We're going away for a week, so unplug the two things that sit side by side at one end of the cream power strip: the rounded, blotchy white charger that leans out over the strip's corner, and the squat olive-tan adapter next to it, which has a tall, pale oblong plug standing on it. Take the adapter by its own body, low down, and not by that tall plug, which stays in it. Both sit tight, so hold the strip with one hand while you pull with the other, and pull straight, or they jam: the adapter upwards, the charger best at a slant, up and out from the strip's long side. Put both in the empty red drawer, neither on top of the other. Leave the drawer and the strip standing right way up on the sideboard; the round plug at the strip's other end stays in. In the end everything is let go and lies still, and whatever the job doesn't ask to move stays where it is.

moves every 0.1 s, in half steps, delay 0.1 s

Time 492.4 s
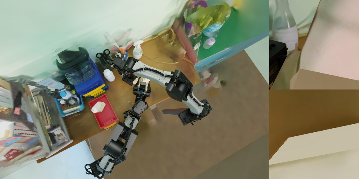C581 R498730302502600499554500584060 L518714298521510597598495479055

R497502494 L501434507525496484490
R496502495 L501434507525496484490
R496502495 L501434507525496484490
R496502495 L501434507525496484490
R497502494 L501434507525496484490
R497502496 L501434507523496483490
R497502496 L502438505522496485490
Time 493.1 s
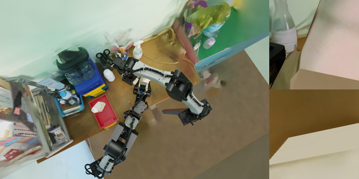C581 R498730302502600499554500584060 L519713298521508597598495479055

R496502495495498504490 L499450502518496487490
R496502495 L497456501516496488490
R496500495 L495458502515496490490
R496500495 L494458503515496490490
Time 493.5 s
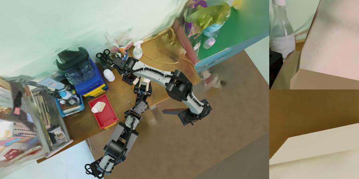C581 R498730302502600499554500584060 L520711299522506597597494479055

R496502495 L494458503515496490490
R496502495 L494458503515496490490
R496502495 L494458503515496490490
R496502495 L494458503515496490490
R496502495 L495462502515496490490
R497502496 L495468502511496492490
R497502496 L495478502507498495490
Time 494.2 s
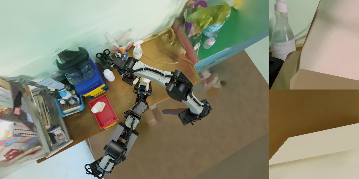C581 R498730302502600499554500584060 L520708299521501598597492479055

R496502495 L497486501505498496490
R497502494 L497488501
R497502496 L497488501
R497502496 L497490501
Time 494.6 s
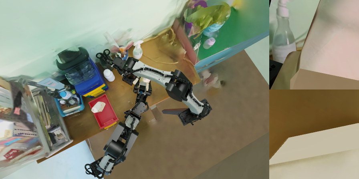C581 R498730302502600499554500584060 L519707299521500598597491479055

R497502494 L497490501
R496502495 L497490501
R496502495 L497490501
R497502496 L497490501
R497502496 L497490501
R496502495 L497492501
R496502495 L497492501
R496500495 L500494500
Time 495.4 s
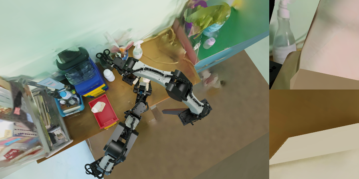C581 R498730302502600499554500584060 L519707299520499598597491480055

R497502496 L500496500
R496502495 L500496500
R496502495 L500496500
R497500496
R496502495
R496502495496498503519 L495496472494502506490
R497502496496498503519 L487496445488504509490
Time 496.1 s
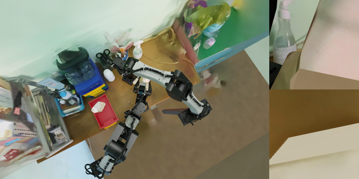C581 R498730302502600498554500584060 L519706299520498598597490480055

R496500495496498503517 L479496406477506517490
R496496503 L477502384469508522490
R499476502 L461520380462510527490
R501456503500500504500 L445540385457512531490
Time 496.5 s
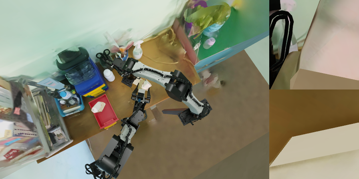C581 R498731301502600498553501585077 L516699285523503597597492477055

R502432501 L420562396452516533490
R503410502503502506500 L409574404451520535490
R495392509508502511500 L399580414449524534490
R489380512510502515500 L395586417448528533490
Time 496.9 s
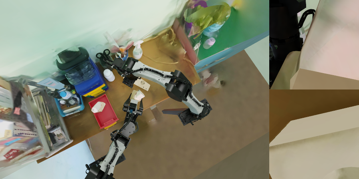C581 R501729300506600495553501585077 L504694271526515595597496474055

R488374514512502516500 L401592415446534532490
R488370514514502517500 L407598412444540531490
R491376511514502517500 L418602409443542528490
R496382511514502517500 L427604405442546522490
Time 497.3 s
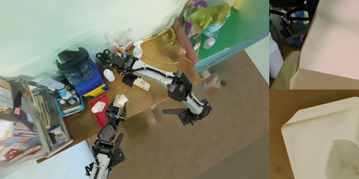C581 R500722299507600495553501585077 L482694264527529592596503471055

R495388513515504518500 L445596405445546517490
R494388515514504519500 L457574412451546509490
R490394517516504520500 L473550421461546504490
R490402517516504520500 L481536428468542500490
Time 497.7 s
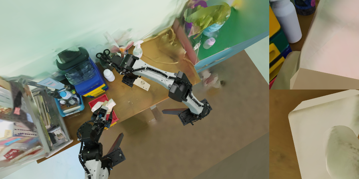C581 R501717299508600494553501585077 L465702256529549582593507463055

R490410517516504520500 L493536434470538497490
R490412517516504520500 L500540438470536492490
R488414518516504520500 L516538447474530490490
R488414518516504520500 L527532456480524487490
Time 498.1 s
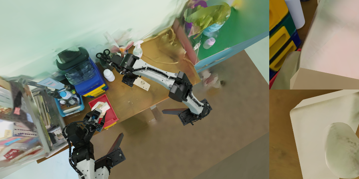C581 R501716299508600494553501585078 L456703251533557575588509454055

R488414518516504520500 L538526461484520484490
R488414518516504520500 L535522467485516482490
R488414518516504520500 L531520469486514483490
R490420517514504519500 L530518471486514483490
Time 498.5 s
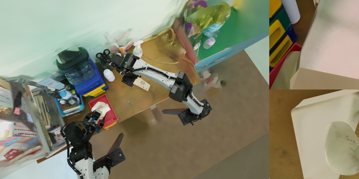C581 R501715299507600495553501585078 L457704249535559572586509450055

R493432517514504517500 L529518473486512483490
R494438515513504514500 L529518473486512483490
R494440515513504514500 L528518474486512483490
R494440515513504514500 L528518474486512483490
R493440517513504514500 L528518474486512483490
R493440517513504514500 L528518474486510483490
R493440517513504514500 L528518474485510482490
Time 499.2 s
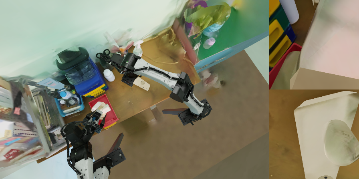C581 R500713299505600495553501585078 L457704249536559572586509450055

R494442515513504514500 L528518474485510482490
R494442515513504514500 L526518473485510482490
R494448515511502513500 L526518473486510483490
R494456515509502512500 L528516474487510482490
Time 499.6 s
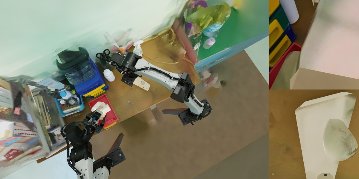C581 R500711299504600496553501585078 L457705249536559572586509450055

R495462513510502510500 L528516474486510483490
R497462514509502509500 L528516474486510483490
R497462514509502509500 L528516474486510483490
R497462514509502509500 L526516473486510483490
R497464514509502509500 L526516473486510483490
R495464513509502509500 L524516477486510483490
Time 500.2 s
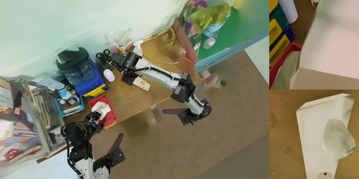C581 R500710299503600497553501585078 L457705249537560571586508449055

R498466512509502509500 L523514479488510484490
R498470512508502507500 L521514479490508485490
R499474511508502507500 L521514479490508485490
R499476511508502507500 L521514479489508487490
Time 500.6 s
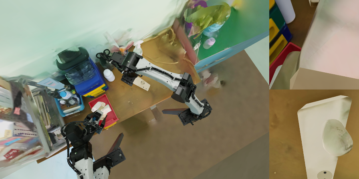C581 R500709299502600498553501585078 L458705248538560571585507448055

R499478511506502506500 L519514478489508487490
R499478511506502506500 L518514480489508487490
R499478511506502506500 L518514480489508487490
R499478511506502506500 L518514480489506487490
R499478511506502506500 L518514480489506487490
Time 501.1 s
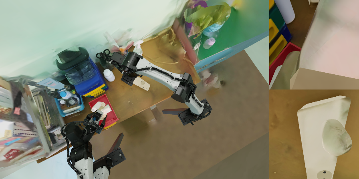C581 R500708300501600498553501585078 L458705248538560571585507448055

R500480509506502506500 L518514480489506487490
R498482508504502505500 L518514480489506487490
R499490506 L518514480489506487490
R499498506 L518514480489506487490
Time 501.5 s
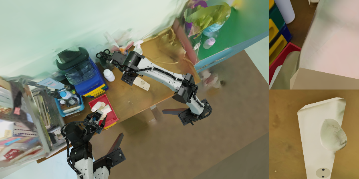C581 R499706300499600500553500585078 L458705248538560570585507448055

R501504503 L517514482489506487490
R501504503 L513510484491504491490
R501504503 L509506489495504493490
R501504503 L506502494
